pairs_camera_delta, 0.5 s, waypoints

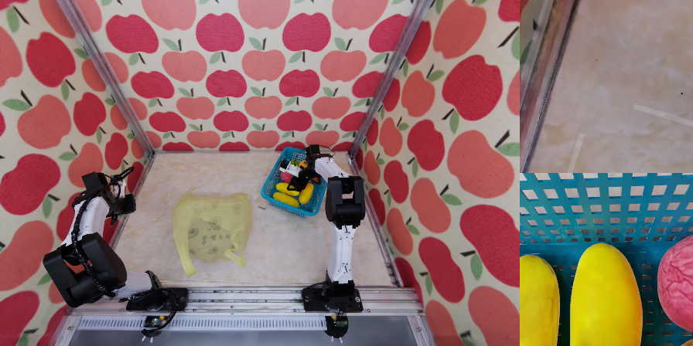R 148 53 1002, -48 40 78, 43 -67 60, 55. L -517 134 837, -14 21 97, 96 -22 19, 28. Camera 879, -1 -64 -77

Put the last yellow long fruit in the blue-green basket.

R: position x=+5 y=-43 z=-63 rotation rx=+2.0 ry=+13.9 rz=+15.8 grip=+4 | L: position x=+1 y=+0 z=+0 rotation rx=-0.1 ry=+0.4 rz=+0.1 grip=+1
